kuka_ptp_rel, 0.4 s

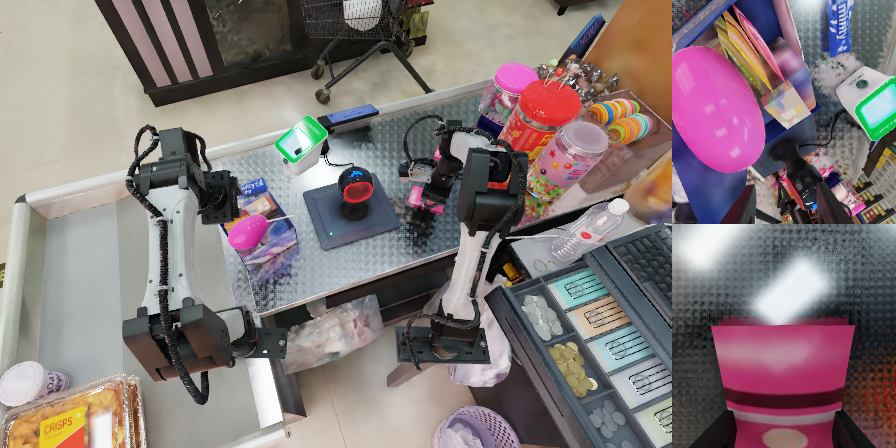R joints -5 123 89 -55 -4 -74, 405 -252 13, 2 7 -100, 93 -36 0, 57. L joints 14 68 70 -71 20 -83, 255 233 205, 42 -25 -87, 91 11 41, 37. Camera -162 14 845, 50 1 -87, 1 -100 0

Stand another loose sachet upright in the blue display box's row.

R: PTP_REL {A1 -0.15, A2 -4.17, A3 4.26, A4 -8.01, A5 -2.19, A6 -1.51}
R: GRIP(52.3)
L: PTP_REL {A1 -0.18, A2 0.15, A3 2.04, A4 -1.74, A5 1.34, A6 5.27}
L: GRIP(37.9)
